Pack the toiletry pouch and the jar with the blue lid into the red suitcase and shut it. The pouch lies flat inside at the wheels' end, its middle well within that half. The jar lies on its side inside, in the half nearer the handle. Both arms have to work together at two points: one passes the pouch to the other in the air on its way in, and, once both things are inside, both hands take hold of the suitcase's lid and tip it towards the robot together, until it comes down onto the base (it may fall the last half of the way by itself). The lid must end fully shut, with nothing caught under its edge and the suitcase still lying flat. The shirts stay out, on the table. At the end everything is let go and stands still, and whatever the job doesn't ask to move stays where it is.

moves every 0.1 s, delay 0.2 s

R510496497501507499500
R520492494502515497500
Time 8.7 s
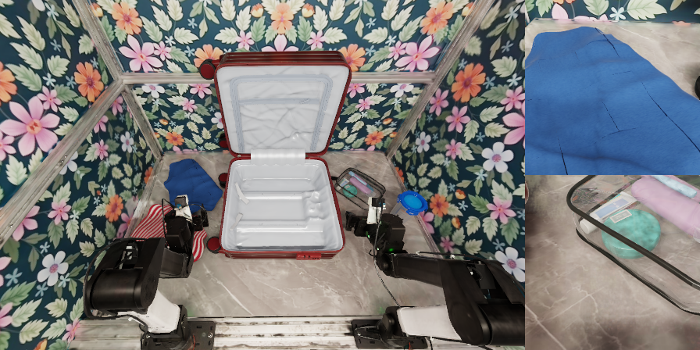C551 R591685356498546589600509498094 L431679361483527595599505516095

R529488492504521496500
R535484491505525495500
R537485491505527495500
R538485490505528495500
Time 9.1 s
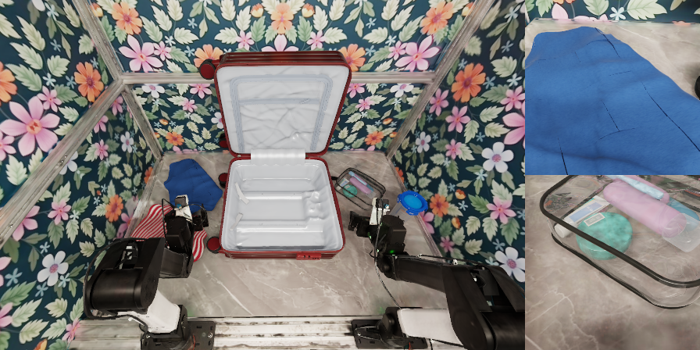C551 R596684355509545589599507486094 L431679361483527595599505516095

R539485488505529495500
R540484487505529495500
R538484488506527495500
R533484490506525495500
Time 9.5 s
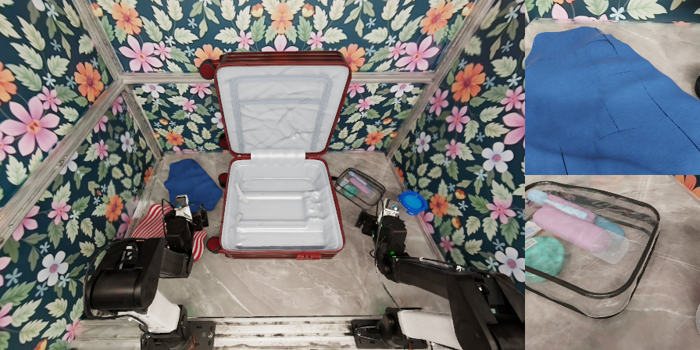C551 R606680352533541585593502463094 L431679361483527595599505516095

R529484492506522496500
R521485496505516497500
R517486498505513498500
R515486500504512498500
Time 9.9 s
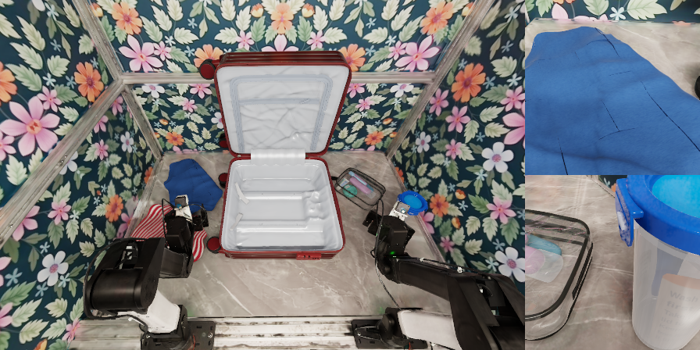C551 R614678349552537577583499445094 L431679361483527595599505516095

R515487500504512498500
R514488500504511498500
R514489499504511498500
R514489499504511498500
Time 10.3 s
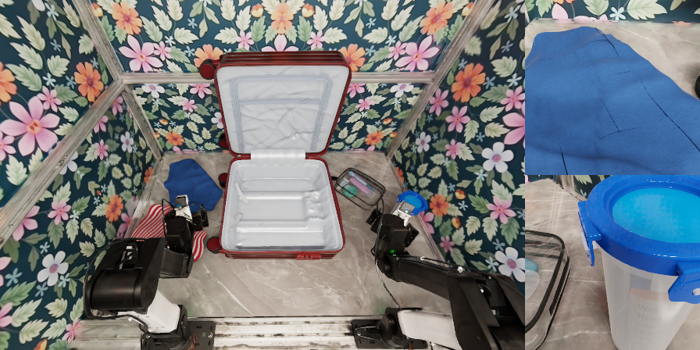C551 R618676348559534573578499438094 L431679361483527595599505516095

R512488500504510498500
R509489501504508499500
R507490502503506499500
R506492502503504499500
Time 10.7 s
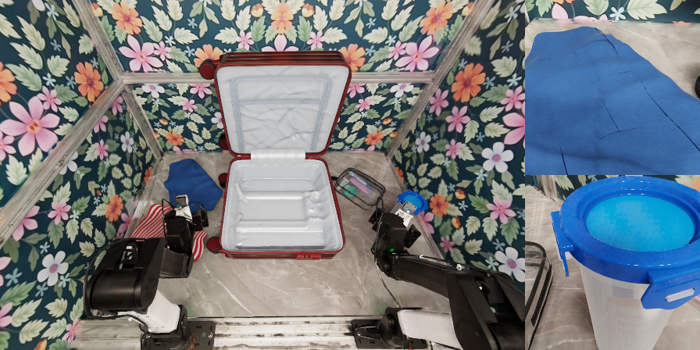C551 R620676347564532570574498433094 L431679361483527595599505516095

R505492503503504499500
R505493503502504499500
R504493503503503500500
R503494502502502500500
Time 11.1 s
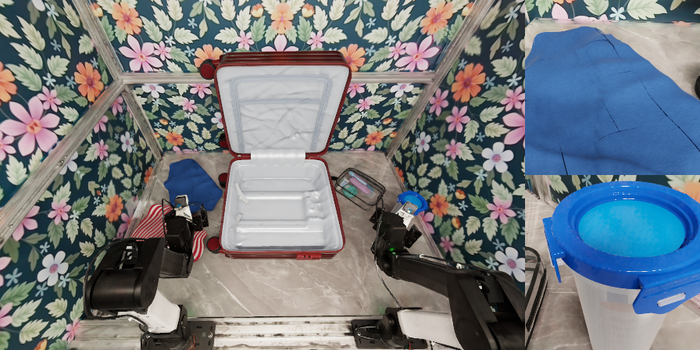C551 R621675347566532568573498431094 L431679361483527595599505516095

R502498499
hold
hold
hold
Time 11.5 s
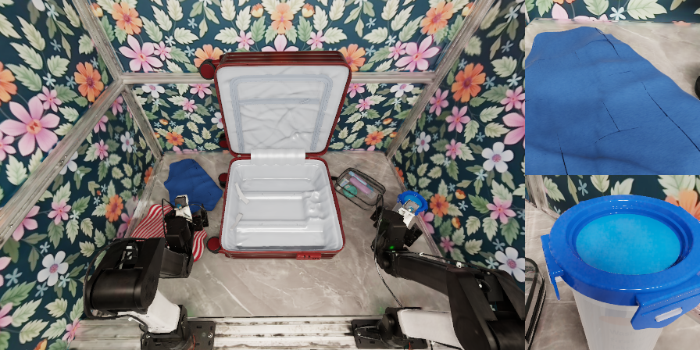C551 R621674347567530568571499430094 L431679361483527595599505516095

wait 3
R510503508
R520507515
R517507516
R512507520501496500500
R507503522503494500500
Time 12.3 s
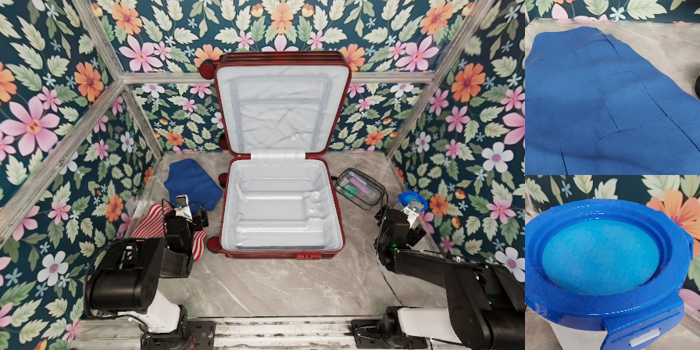C551 R627675348570531564568498426094 L431679361483527595599505516095

R509503524503495500500
R504501519503494500500
R502500517503494499500
R502499515502495499500
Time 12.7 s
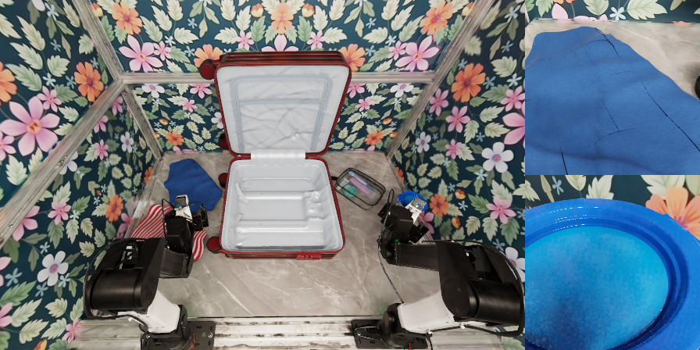C551 R632678352570532564567499426094 L431679361483527595599505516095

R503501515501496499500
R502501514501496500500
R502502513501496500500
R502504512501496500500
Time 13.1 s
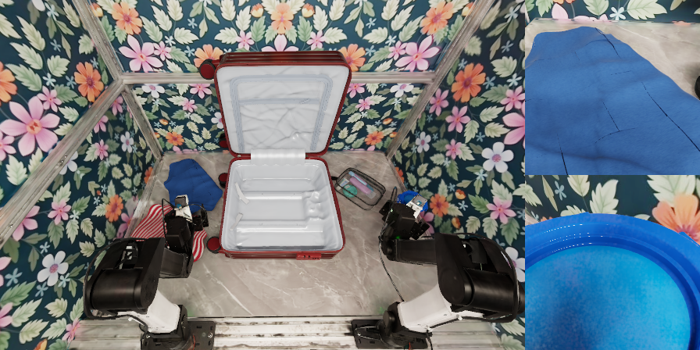C551 R634678355570531565568499427094 L431679361483527595599505516095

R502504512501496499500
R500502510501495499500
R498500508501496499460
R497498507502496499460
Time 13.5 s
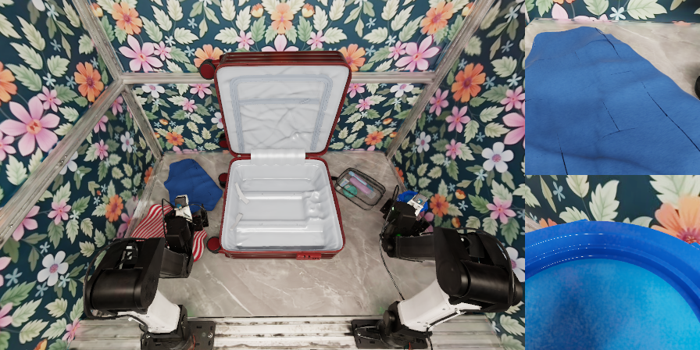C551 R636679357570531564568499427094 L431679361483527595599505516095

R496499506501496500475
R496500506501496500482
R496499506501496500482
R497499506501497500482
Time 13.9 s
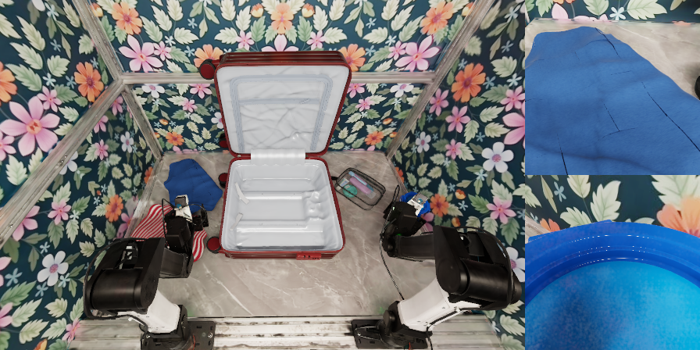C551 R636679358569531565569499427069 L431679361483527595599505516095

R498499504
R499499503
hold
hold
